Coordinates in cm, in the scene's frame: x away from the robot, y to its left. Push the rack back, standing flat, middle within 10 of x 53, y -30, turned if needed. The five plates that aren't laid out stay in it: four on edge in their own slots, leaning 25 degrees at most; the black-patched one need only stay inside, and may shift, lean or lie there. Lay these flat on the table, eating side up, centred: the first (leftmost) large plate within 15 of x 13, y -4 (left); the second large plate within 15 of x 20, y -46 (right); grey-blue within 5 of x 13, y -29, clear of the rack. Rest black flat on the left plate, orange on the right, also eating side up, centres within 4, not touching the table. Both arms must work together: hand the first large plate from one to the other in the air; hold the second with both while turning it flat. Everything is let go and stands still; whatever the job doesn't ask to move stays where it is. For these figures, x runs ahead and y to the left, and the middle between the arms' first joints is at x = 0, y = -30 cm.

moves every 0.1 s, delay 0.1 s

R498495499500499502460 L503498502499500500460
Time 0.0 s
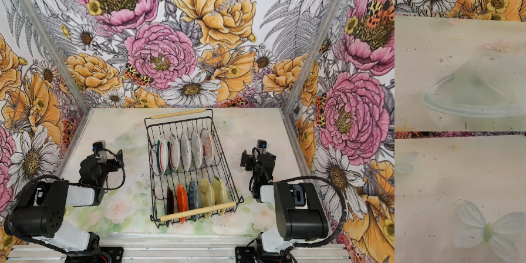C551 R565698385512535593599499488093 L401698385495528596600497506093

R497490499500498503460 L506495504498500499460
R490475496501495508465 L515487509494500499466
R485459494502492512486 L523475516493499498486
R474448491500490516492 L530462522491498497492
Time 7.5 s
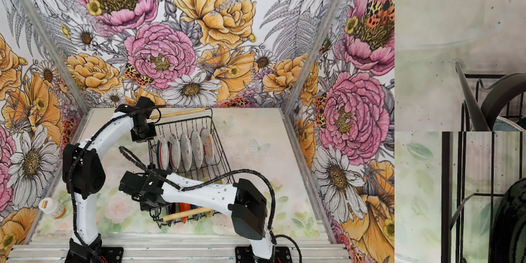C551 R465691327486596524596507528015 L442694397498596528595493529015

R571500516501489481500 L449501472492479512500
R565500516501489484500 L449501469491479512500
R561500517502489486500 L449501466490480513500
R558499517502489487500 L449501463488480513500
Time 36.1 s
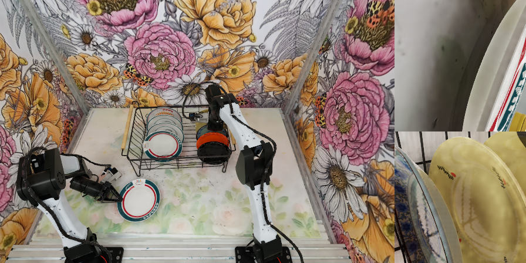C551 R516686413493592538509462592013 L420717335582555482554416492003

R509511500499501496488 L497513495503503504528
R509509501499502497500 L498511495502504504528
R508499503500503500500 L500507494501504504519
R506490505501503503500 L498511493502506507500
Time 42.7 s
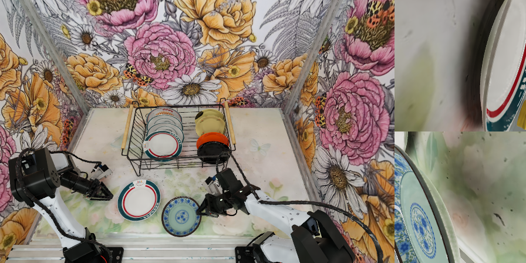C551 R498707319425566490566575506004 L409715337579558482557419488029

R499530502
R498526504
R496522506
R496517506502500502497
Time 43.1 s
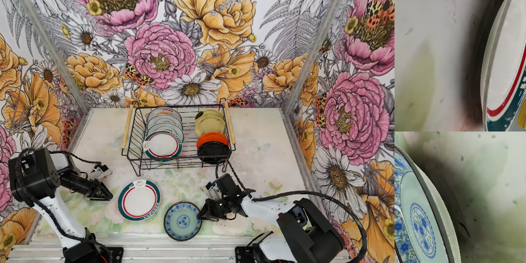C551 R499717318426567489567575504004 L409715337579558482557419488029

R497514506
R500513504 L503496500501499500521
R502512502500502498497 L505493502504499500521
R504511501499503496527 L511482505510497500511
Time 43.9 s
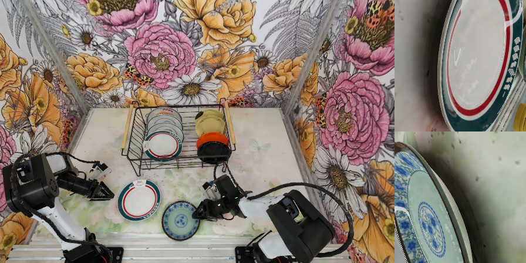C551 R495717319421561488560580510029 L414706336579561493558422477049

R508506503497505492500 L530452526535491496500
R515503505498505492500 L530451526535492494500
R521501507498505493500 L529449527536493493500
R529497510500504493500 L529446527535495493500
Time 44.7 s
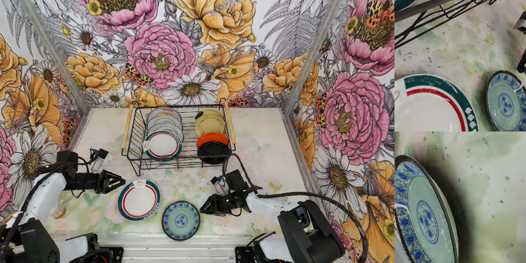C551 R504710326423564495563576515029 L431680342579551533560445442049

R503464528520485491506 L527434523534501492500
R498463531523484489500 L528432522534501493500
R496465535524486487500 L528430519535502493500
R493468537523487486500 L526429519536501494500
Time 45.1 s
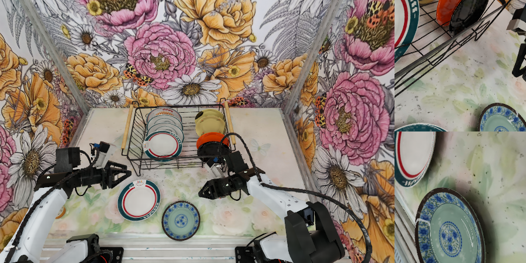C551 R501693338424565501558567546035 L440666345582538542556457429049

R493472539522488485500 L522431519535500494500
R493475543521489484500 L517440517531499495500
R493476547521489484500 L513445514529498495500
R492481551521489484500 L508455511524498496500
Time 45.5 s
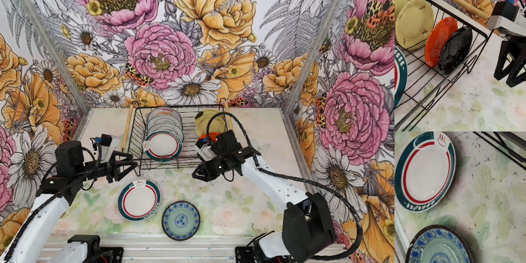C551 R494678352427568508553548570035 L446656349584527547554470421049

R492486554520490484500 L505461507520499497500
R492494557519490483500 L503467505517499497500
R492499560518490484500 L503469503516500497500
R491507562518491484500 L503469503516500497500
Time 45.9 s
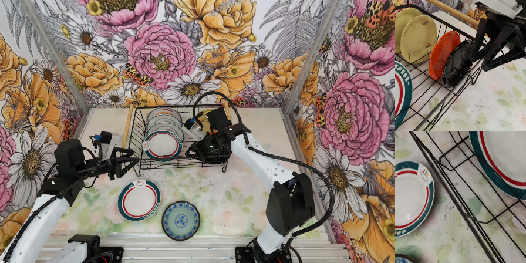C551 R487669371431570516545525586035 L447654351583525549555472421049

R491512563517491485500 L503471502515500498500
R492518559515493486500 L503472501515500498500
R492520556514494487500 L503472501515501498500
R498520542510497488500 L503472501515501498500
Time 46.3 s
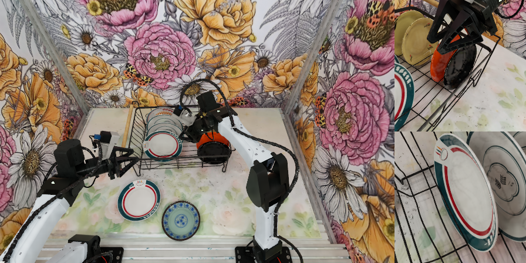C551 R480669389433571521535505594035 L447653351583524550555473421049

R502518531507499489500 L503472501515501498500
R507516518503501491500 L503472501515501498500
R510514511501503492500 L503472501515501498500
R511514507499504492500 L503472501515501498500
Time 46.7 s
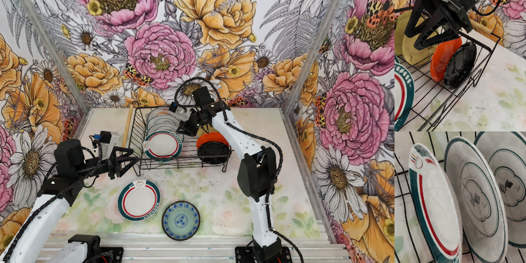C551 R478671395434571524530496595035 L447653351583524550555473421049

R511514507498505493500 L503472501515501498500
R511514507497505493500 L503472501515501498500
R510514507497506493500 L503473500514501498500
R510514507497506493500 L503476501512501498500
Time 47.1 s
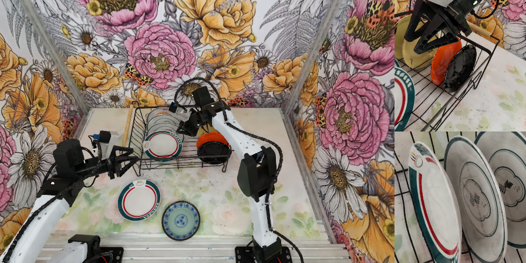C551 R478670395434571524529496595035 L447651351583522551555476420049

R510515507497506493500 L502481502510501498500
R510515507497506493500 L501484503509500499500
R510515507497506493500 L501485503508500499500
R510515507497506494500 L501486502508500499500
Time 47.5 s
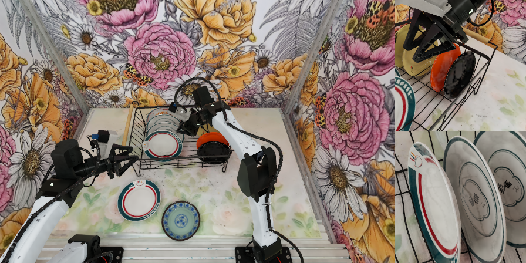C551 R478670395434571524530495595035 L447650351584520551555477419049

R510515506497506494500 L501486502508500499500
R510515506497506494500 L501487502508500499500
R510515506497505494500 L501487502507500499500
R510515506497506494500 L501488503507500499500
R510515506497505494500 L501488503507500499500
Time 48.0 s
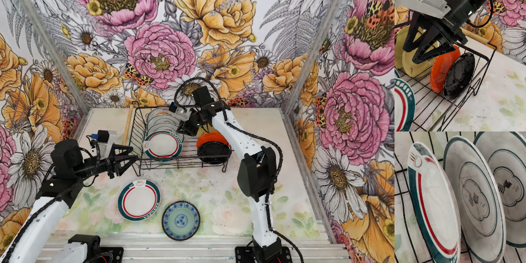C551 R478671395434571524530495595035 L447649351584520551554477419049

R510515506497505494500 L501488503507500499500
R510515506497505494500 L501488503507500500500
R510515506497506494500 L501489503507500500500
R510515506497506494500 L500489503507500500500
R509514506497505494500 L500488503507500500500
R509514505497505494500 L500489503507500500500
R508514505497505495500 L500489503507500500500
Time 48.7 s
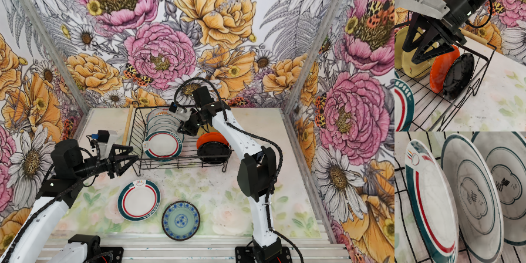C551 R479671396435572525530495595035 L447649350584520551554477419049

R508512505497505495500 L500489503507500500500
R507512505497504495500 L500489503507500500500
R507512505497504496500 L500489503507500500500
R507511505497504496500 L500489503507500500500
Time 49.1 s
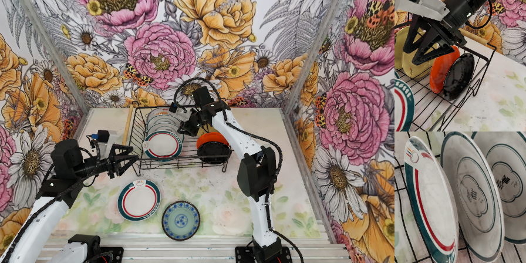C551 R479672396436573524530495595035 L447649351584519551554478419049

R507510505497504496500 L500490502506500500500
R507510505497504496500 L500493502504500500500
R507510505497504496500 L500495501
R507510505498504496500 L500495501
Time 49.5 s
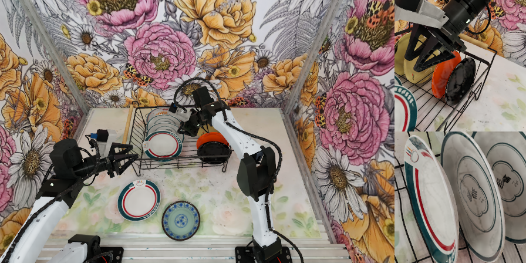C551 R479672396436573524530495595035 L447647351584517552554480418049

R507510505498504496500 L500495501
R506509504498504496500 L500496501
R505508503498503497500 L500496501
R505507503498503497500 L500496501
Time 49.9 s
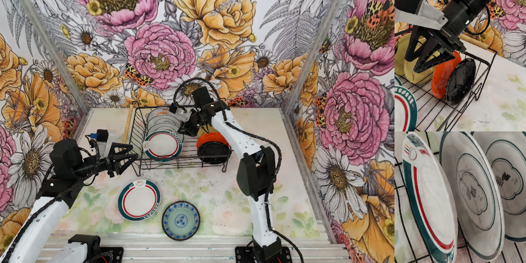C551 R479672396437574524531495595035 L447647351584517552554480418049

R505507503498503497500 L500496501
R505507503498503497500 L500496501
R505507504498503497500 L500496501
R505506504499503497500 L500496501
R504505503499503498500 L500497500
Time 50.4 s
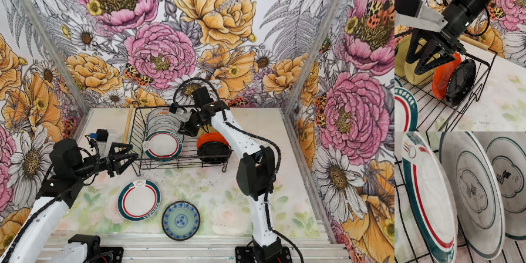C551 R479673396438574524531495595035 L447647351584517552554481418049

R504504502499502498500 L500497500
R504504502499502498500 L500497500
R503504501499502498500 L500497500
R501507502 L500497500
R499511503 L500497500
R494521505 L500497500
R489531507500502500500 L500497500
R483540508 L500498500
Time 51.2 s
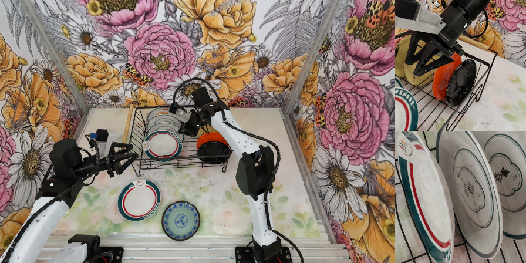C551 R479675397438575525532495595035 L447646351584516552554482418049

R478544508
R478537511
R481529511502502501500
R487519509
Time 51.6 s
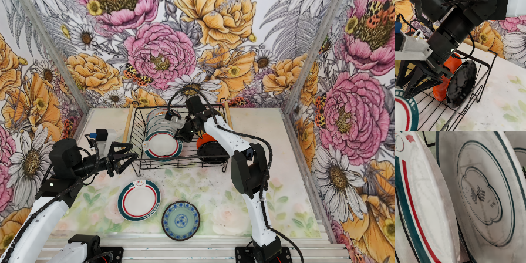C551 R472687398438575523531496595035 L447646351584516552554482418049

R492514508
R495510506501502500465
R497509503500502499465
R498509502499502499485
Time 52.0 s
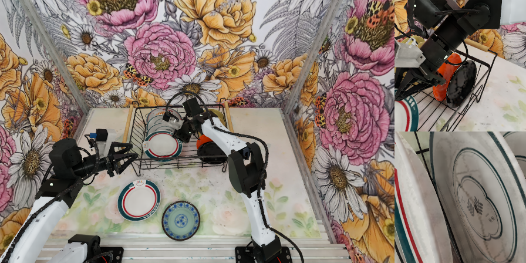C551 R470689399437574523530496595004 L447646351584516552554482418049

R500508506501503499500
R500508505501503499500
R500508505501503499500
R500508505
R500508505
R499502507502502500497
R497496507503502501497
R495482509504501503497
R494467510505501505497
R494450511506501506497
R494433511507500507497
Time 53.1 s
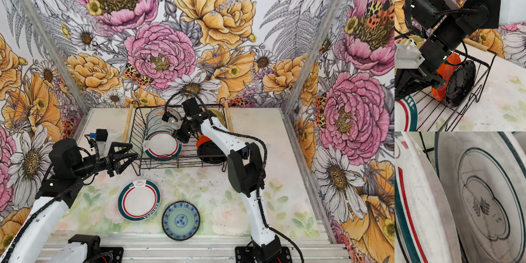C551 R470689400438575523531496595004 L447646351584516552554482418049

R497414507508501512497
R499397503509501517497
R503381495509503525497
R508372487507504532497
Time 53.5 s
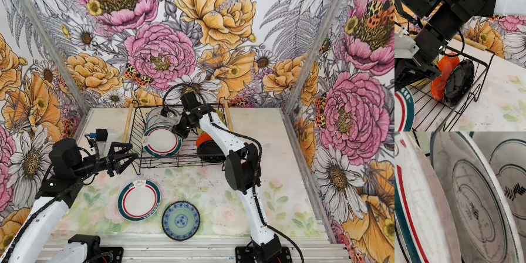C551 R469678403436572526533496594004 L447646351584516552554482418049

R517381476504505535497
R520392471504506536497
R524413464505506535497
R527426461508506533497
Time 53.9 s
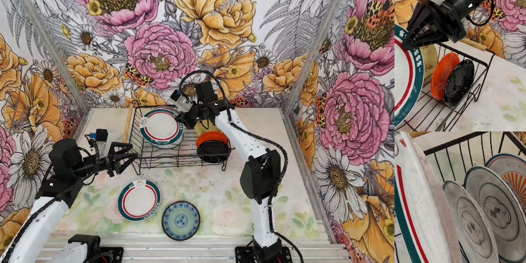C551 R478656396423555533543507590004 L447646351584516552554482418049

R534439455511507530497
R537442453515508529497
R536446452516508527497
R532449452517507526497
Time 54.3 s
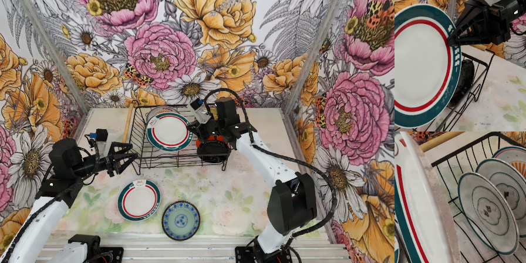C551 R492654379420542543553517583004 L447646351584516552554482418049

R522455456516505523497
R516463457514503520497
R508467467512501517497
R505470475511501514497
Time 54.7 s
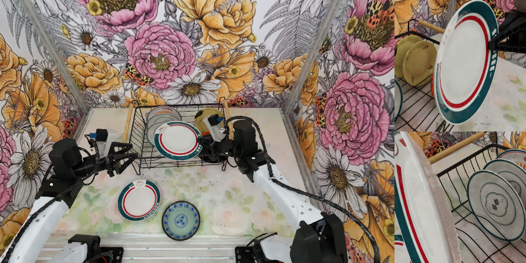C551 R499653365418528550556521580004 L447646351584516552554482418049

R501468487510500511497
R500468493510500509497
R499467497511499508497
R499469497511499507497
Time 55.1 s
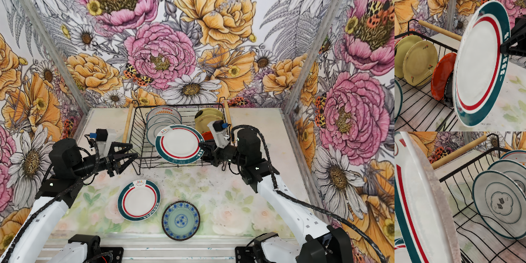C551 R500652363418525551556523580004 L447646351584516552554482418049

R499470496511499507497
R499471496510499506497
R499472496510499506497
R499471496510499506497
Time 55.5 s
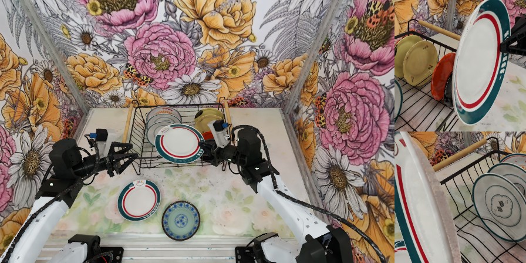C551 R500652363417524551556523580004 L447646351584516552554482418049

R499471496510499506497
R499471496510499506497
R499471496510499506497
R499471496510499506497
R499473496509499505497
R499479497508499504497
R498487498505499503497
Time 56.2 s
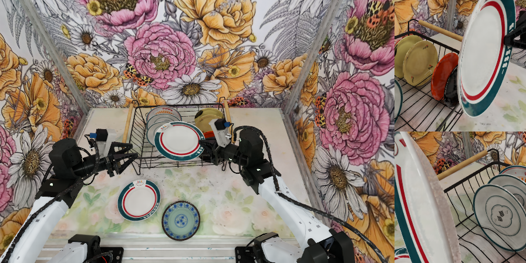C551 R500647363417518552555520581004 L447646351584516552554482418049

R498492499503499502497
R498494499
R499495499
R499495500
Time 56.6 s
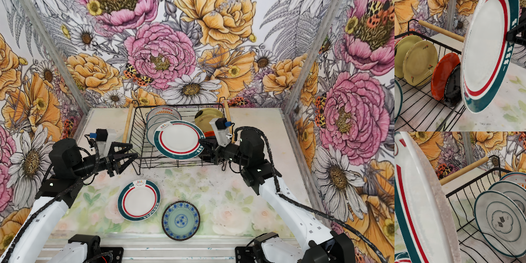C551 R500646362416517552555520581004 L447646351584516552554482418049

R499495500
R499495500
R499495500
R499495500
R499496500
R499497500
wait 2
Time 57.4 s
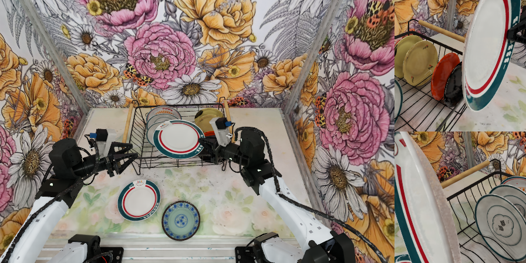C551 R500645362416515552554519582004 L447646351584516552554482418049

hold
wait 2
L503500502500500499500
L507501504500500498500
L516502510500499495500
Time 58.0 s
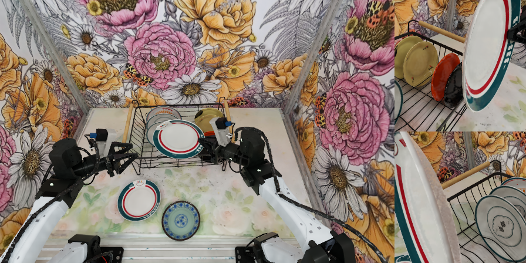C551 R500645362416515552554519582004 L448645351584515552554483417049

L522506515499498492500
L529509522498497489500
L531507527499495487500
L530501528501494487500
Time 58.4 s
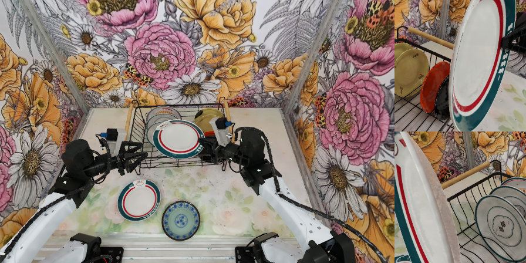C551 R500645362416515552554519582004 L459649355586510549550478416049

L526496526502493488500
L517492521503493491500
L511492517503494493500
L505494512502495495500
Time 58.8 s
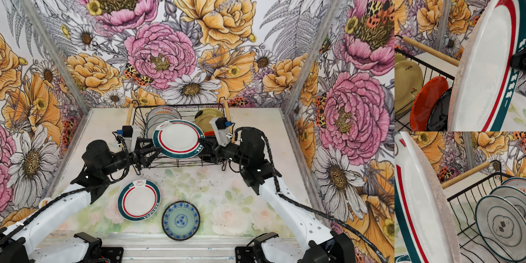C551 R500645362416515552554519582004 L467649360585503552551475418050

L502495509501497497500
L500496506500498498460
L500497504500499498460
L500497504500499498469
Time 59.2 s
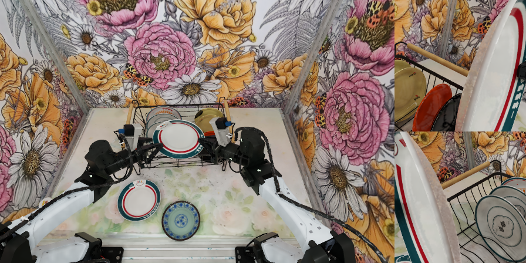C551 R500645362416515552554519582004 L468649362584502554553475419010

L500497503500499498490
L501497501
L501498501
L501497501
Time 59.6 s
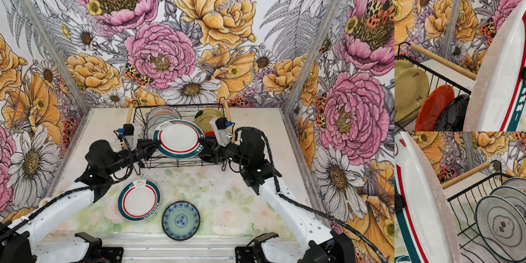C551 R500645362416515552554519582004 L467649363583502555554474420003

L501498501
L501498501
R501503498495500499497 L502500499496500499498
R501505497491500499497 L502502498491500499498
R502510494481500499497 L503507494482500499498
R503511491474500499497 L504509490475501499498
R504512488469499500497 L505510488470500499498
R504515486465499500497 L505513487466500499498
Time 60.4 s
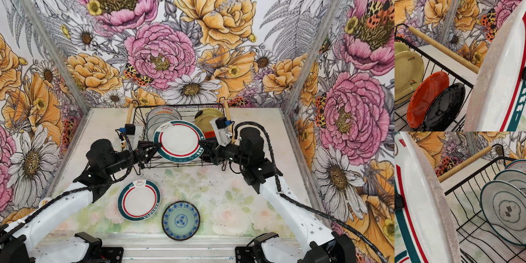C551 R500647360416526548555536576004 L468652360584513553553458427003

R504519485462499500497 L505517486463500499498
R503521484460499500497 L504519485461499499498
R503520481459499500497 L504519483460499499498
R504520480458499500497 L504519482459499499498
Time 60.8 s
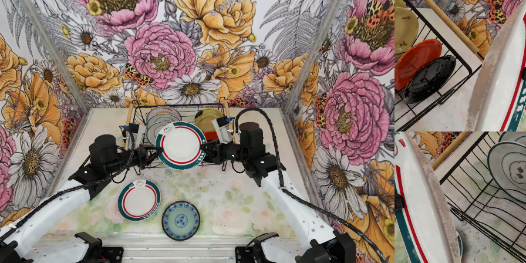C551 R501652358416538539555556562004 L469655356583528547554439442003

R504519479458499500497 L504519482459499499498
R504520478457499500497 L505520482458499499498
R504519476457500500497 L505520481458499499498
R505518475457500500497 L505519480458499499498
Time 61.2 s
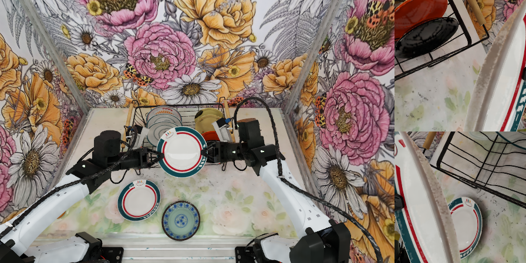C551 R502657355416549524554574539004 L470660352583543535554423467003

R505516475458500500497 L505517480459499499498
R504514475459500501497 L504516480461499499498
R503511477465500501497 L503514482466498500498
R503507479470500501497 L503511484471498500498
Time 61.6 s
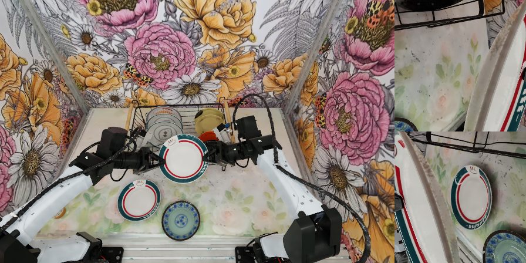C551 R503662351416554508555583514004 L471663347583552520555417492003

R502502483478500501497 L502507489479498500498
R501500486484500501497 L501504493485498500498
R501499488488500501497 L501504495489498500498
R501498490489500501497 L501503496491498500498
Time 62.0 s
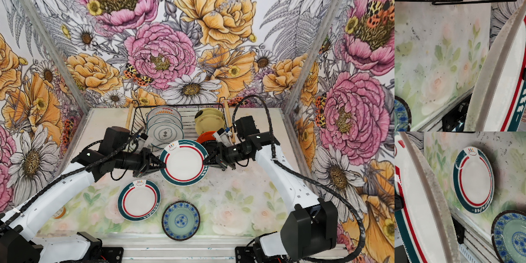C551 R504663349416555503555583506004 L471664345583554514554416501003

R500498491490500501497 L501503497491498500498
R500498491490500501497 L501503497492498500498
R500498491490500502497 L500503497492498500498
R500498491490500502497 L500503497492498500498
R500498491490500502497 L500503497492498500498
R500498491490500502497 L500503497492498500498
R500498491490500502497 L500503497492498500498
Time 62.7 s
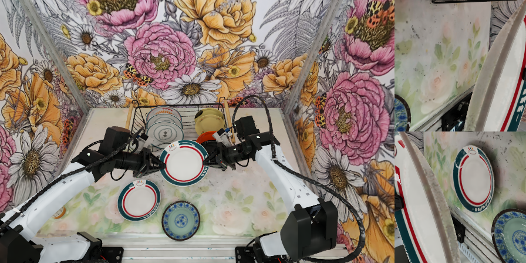C551 R504663349416555502555583505004 L471664345583554514554416502003

R500498492491500501497 L500502498493498500498
R500497493493499502497 L500502500495498500498
R499496495496499502497 L500501502497498500498
R499496496497499502497 L500501503
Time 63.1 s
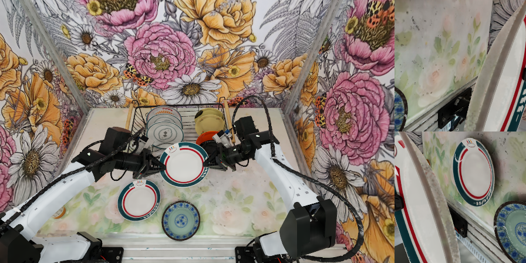C551 R504664347417555499555583500004 L471665344583554511554416506003

R499496496497499502497 L500500503
R499496497498499502497 L500500503
R499496497498499502497 L500500504
R498496497 L500501504
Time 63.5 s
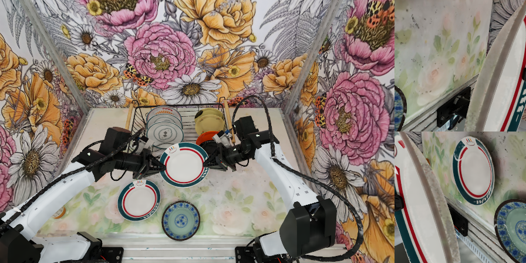C551 R504664347417555499555583500004 L471665343583554511554416507003

R499496497 L500500504
R499496497 L500500504
R499496497 L500501504
R499496497 L500500504
R499496497 L500500504
R499497497 L500500504
R498497497 L500500504500498501540
R499497497 L500501504500498501540
R499496497 L500500503501500501529
R499496497500498502497 L500500501503501501500
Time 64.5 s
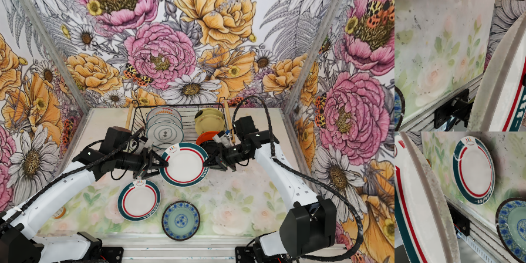C551 R504664347417555499555583497004 L471665344583555512554417512043

R498496497501498502497 L500499500504502501500
R499497497501498502497 L500500499504502500500
R499497497501498502497 L500499499504503500500
R499497497501497502497 L500499499504503500500
